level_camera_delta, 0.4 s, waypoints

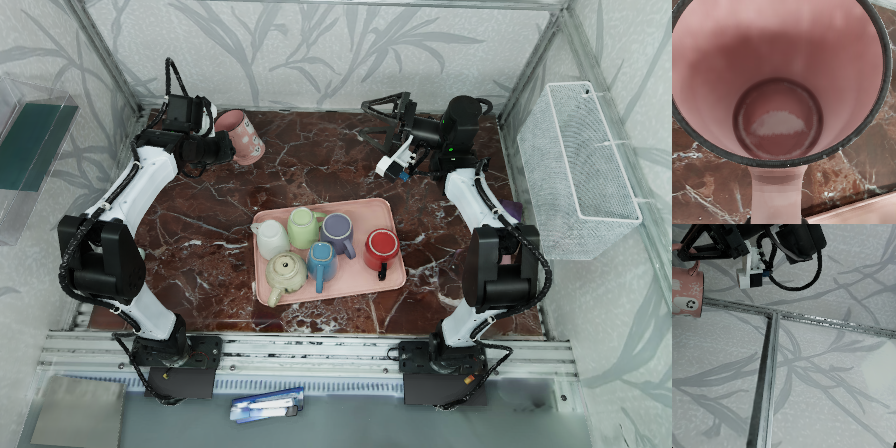R 74 632 565, -97 -3 24, -1 -98 -18, 96. L -245 791 605, 28 78 55, 94 -35 2, 17. Camera 989, 2 89 46, 100 -2 0

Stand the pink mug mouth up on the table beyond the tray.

R466483489460502488500 L449545562527498539483
